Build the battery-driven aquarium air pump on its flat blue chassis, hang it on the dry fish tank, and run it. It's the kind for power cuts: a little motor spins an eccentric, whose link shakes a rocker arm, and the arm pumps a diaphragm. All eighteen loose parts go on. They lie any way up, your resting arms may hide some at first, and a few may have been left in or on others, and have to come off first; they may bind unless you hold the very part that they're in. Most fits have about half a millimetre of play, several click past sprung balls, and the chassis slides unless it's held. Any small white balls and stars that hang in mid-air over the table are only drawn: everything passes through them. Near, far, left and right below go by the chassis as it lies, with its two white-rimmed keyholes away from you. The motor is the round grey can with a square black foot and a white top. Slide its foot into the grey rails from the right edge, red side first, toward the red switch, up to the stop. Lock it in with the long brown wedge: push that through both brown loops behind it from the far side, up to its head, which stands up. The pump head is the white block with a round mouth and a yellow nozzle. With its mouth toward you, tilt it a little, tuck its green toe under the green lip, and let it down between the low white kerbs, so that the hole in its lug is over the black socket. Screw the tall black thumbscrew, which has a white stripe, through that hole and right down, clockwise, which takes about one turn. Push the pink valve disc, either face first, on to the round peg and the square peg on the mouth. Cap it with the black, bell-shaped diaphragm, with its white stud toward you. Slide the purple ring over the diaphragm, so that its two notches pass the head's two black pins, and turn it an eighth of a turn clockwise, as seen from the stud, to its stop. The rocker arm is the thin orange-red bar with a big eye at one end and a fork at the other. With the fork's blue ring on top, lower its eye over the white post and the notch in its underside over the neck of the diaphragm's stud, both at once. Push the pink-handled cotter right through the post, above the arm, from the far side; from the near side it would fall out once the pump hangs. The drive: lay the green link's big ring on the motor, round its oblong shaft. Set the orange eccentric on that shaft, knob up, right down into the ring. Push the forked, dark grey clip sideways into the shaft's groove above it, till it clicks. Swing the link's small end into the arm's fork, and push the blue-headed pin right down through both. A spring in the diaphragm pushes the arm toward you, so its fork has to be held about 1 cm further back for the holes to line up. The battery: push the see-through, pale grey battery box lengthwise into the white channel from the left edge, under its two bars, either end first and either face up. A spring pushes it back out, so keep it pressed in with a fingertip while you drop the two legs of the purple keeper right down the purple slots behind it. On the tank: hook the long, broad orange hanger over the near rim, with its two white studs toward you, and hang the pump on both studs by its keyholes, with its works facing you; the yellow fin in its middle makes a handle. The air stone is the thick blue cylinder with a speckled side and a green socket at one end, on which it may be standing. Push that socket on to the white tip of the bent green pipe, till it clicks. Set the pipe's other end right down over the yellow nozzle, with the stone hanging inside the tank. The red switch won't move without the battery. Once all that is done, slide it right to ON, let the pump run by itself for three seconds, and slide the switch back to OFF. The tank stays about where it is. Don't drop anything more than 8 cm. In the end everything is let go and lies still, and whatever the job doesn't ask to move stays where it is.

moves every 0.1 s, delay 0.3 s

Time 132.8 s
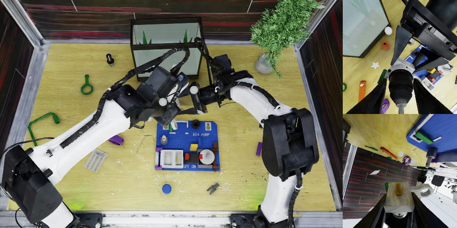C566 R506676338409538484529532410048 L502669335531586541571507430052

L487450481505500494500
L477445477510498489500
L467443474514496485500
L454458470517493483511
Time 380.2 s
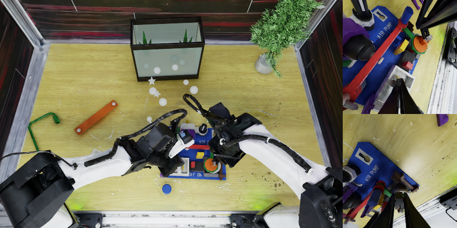C566 R546698302500600499568499426019 L515702297565576502545463419000

R500501496 L464539477488498518500
R500500497 L464539477488498518500
R500500497 L464539477488498518500
R498500495 L464539477488498518500
R496500494 L464539477488498518500
R495500494 L464539477488498518500
R496500496 L464539477488498518500
R498499499500501500490 L464539477488498518500
R499500499 L464539477488498518500
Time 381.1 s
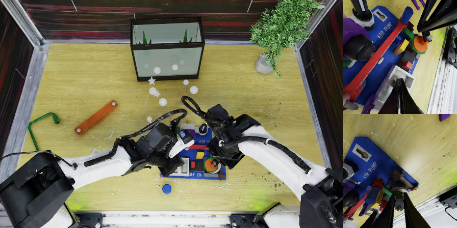C566 R545698300499600497569498428019 L515702297565576502545463419000

R498500498498501501490 L464539477488498518500
R497500496 L464539477488498518500
R497500495497500502490 L464539477488498518500
R496500495497500502490 L464539477488498518500
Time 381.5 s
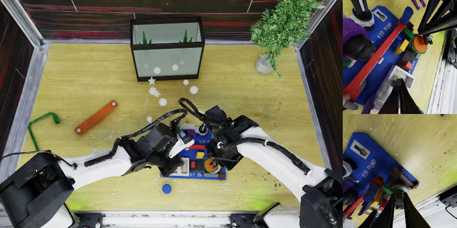C566 R544698299499600497569498427019 L515702297565576502545463419000

R496500495497500502490 L464539477488498518500
R496500495497500502490 L464539477488498518500
R496500495497500502490 L464539477488498518500
R496500495497500502490 L464539477488498518500
R496500495497500502490 L464539477488498518500
R496500495497500502490 L464539477488498518500
R496500495497499502490 L464539477488498518500
R496500495497499502490 L464539477488498518500
R496500495497499502490 L464539477488498518500
R496500495497499502490 L464539477488498518500
R496500495497499502490 L464539477488498518500
R496500495497499502490 L464539477488498518500
R496500495497499502490 L464539477488498518500
R496500495497499502490 L464539477488498518500
R496500495497499502490 L464539477488498518500
R496500495497499502490 L464539477488498518500
R496500495497499502490 L464539477488498518500
R496500495497499502490 L472531481491499514500
R496500495497499502490 L480524485493500510500
R496500495497499502490 L487516490495500507500
R496500495497499502490 L494508494498500504500
R496500495497499502490 L496505496498500502500
R496500495497499502490 L499502498499500501500
R496500495497499502490 L496494498499500503500
R496500495497500502490 L494486496499500504500
R498500496497500501490 L487483500499498504514
L479482502500497504506
